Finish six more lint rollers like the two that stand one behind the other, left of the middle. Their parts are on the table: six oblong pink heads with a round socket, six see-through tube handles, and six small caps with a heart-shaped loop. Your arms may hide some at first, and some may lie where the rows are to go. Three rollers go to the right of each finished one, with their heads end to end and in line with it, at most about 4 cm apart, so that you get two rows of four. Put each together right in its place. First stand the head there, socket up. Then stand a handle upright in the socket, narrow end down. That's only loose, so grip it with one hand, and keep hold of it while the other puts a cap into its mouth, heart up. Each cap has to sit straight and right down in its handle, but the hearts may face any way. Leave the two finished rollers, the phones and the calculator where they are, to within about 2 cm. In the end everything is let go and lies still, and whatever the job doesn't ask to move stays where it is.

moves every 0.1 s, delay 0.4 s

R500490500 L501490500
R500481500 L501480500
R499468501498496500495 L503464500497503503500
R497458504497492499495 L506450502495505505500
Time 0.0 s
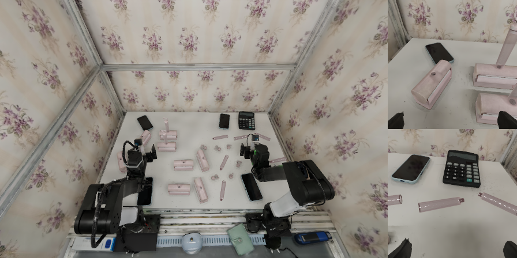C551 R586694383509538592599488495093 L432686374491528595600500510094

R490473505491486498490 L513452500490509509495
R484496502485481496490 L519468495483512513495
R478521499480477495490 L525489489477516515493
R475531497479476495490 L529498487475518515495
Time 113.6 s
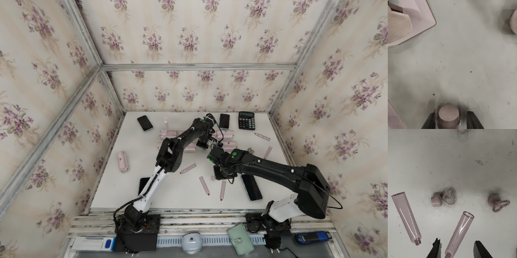C551 R537693336498597522599499514033 L522717390516598508459515410032

hold
hold
hold
hold
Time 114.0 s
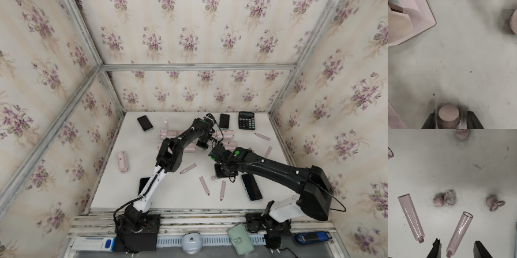C551 R537690337496597524599501513033 L522717390516598508459515410032

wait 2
L501500500500500500495
L500500500500500500495
L500500500500500500490
L499502499500500500490
L500502499500500500490
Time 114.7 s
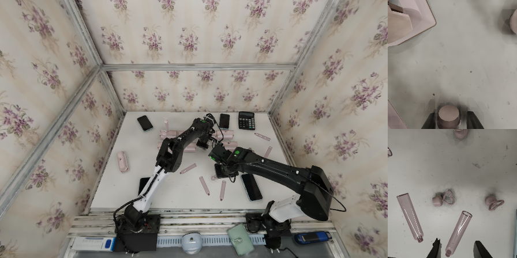C551 R538690336496597524599501513033 L522717391516598509459515410031

L500502499500500500490
L499502499500500500495
L499502499500500500495
L499502499500500500495
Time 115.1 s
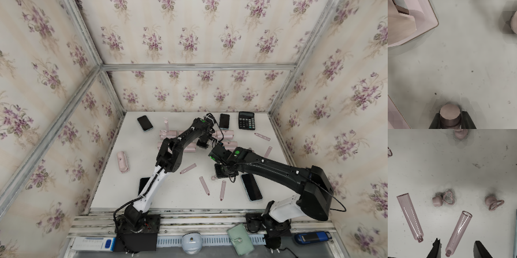C551 R538690336496597524599501513033 L522716391517598509459515410020

L499502499500500500505
L500502499
L500502498
L500484498
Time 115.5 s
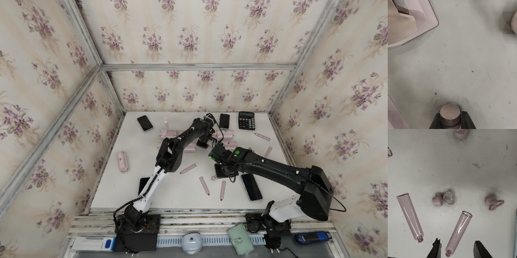C551 R538690336496597524599501513034 L522716391517598509459516410020

L499466498
L500458498500495501500
L501460498501491501500
L496477488495485501500
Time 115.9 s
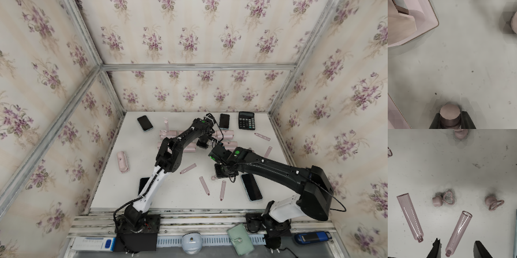C551 R538690336496597524599501513034 L522716391517598510459516410020

L494489479490482502500
L496491477489480500500
L500486477490479497500
L503493475490478495500
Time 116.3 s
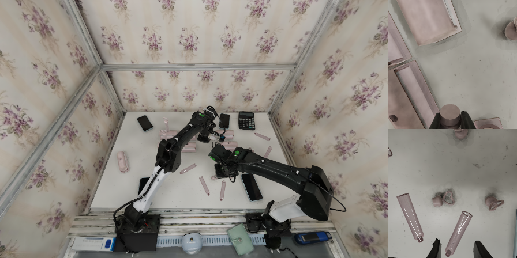C551 R538690336496597524599501513034 L523702392520597514464521409020

L508496476491478493500
L506500477495479495500
L505501481498481497500
L503499486500485499500
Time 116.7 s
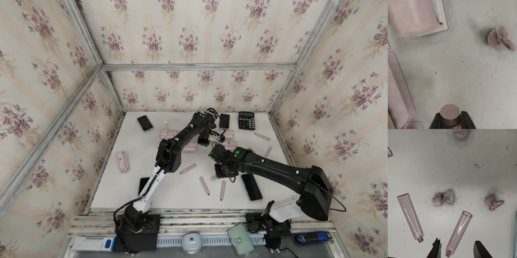C551 R538690337496597524599501513034 L521704386515599505481508402020

L501493493503487499500
L498490497504488500500
L495488497504490501500
L496487500505492501500
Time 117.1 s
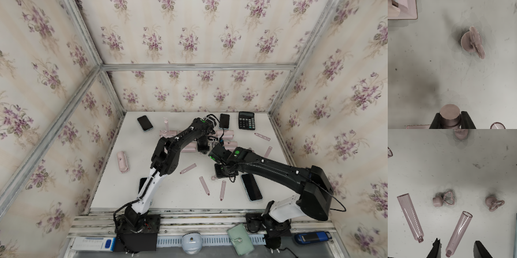C551 R537690337496597524599501513034 L518709375514599496500496400020

L496487502505493501500
L495488502505494501500
L494488503505495501500
L493487503505495501500
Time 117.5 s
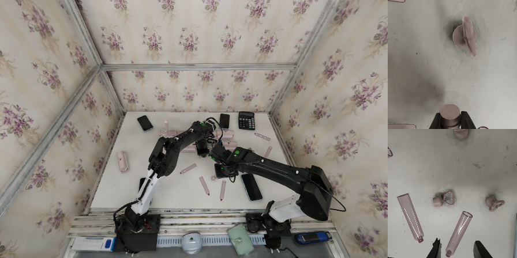C551 R537690337496597524599501513034 L517711372513599496511495401020

L493487504505495501500
L495487505505496501500
L497487506505497501500
L499487507505498500500
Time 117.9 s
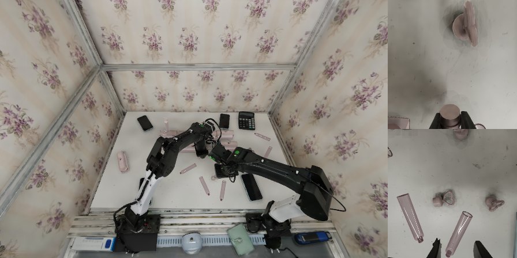C551 R538690337496597524599501513034 L515711370511599497516495401020

L498487506504499500500
L498487506504499500500
L499488505504499500500
L499488505504499500500
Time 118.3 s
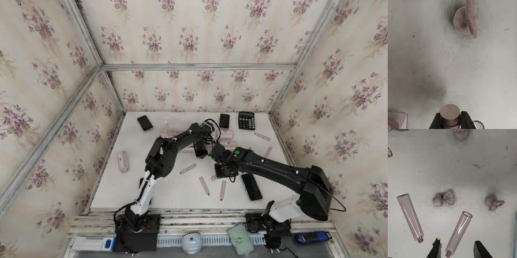C551 R538690337496597524599501513034 L514711370510599498518496402020

L499491504
L500496502
hold
hold
hold
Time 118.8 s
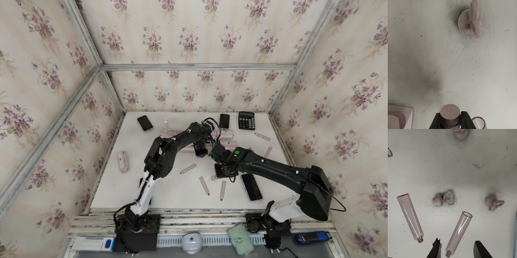C551 R538690337496597524599501513034 L513708371511599501519499402020

hold
R505501504499503500500 L502508500500501499500
R510502508498506500500 L504515499500501498500
R518504514496510500500 L504521499
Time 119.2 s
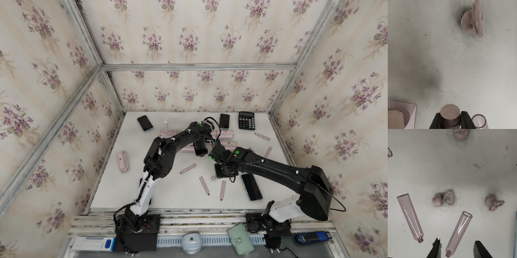C551 R538690337496597524599501513034 L513708371510599502520500402020

R523505517494513501500 L503526499
R528508519492515502507 L503522500
R529510519490516503507 L503521500
R520509511491510503500 L503519498
R518510510491510503500 L502517497
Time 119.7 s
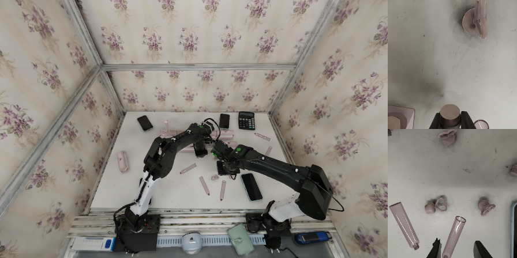C551 R542691341499597523600500505034 L513710371511599503520501402020

R520511511490511503500 L501515497497501500500
R516510509491509503500 L500515496496501500500
R520513511491511503500 L499516496496501501514
R521515511491511504500 L499515496496501501514
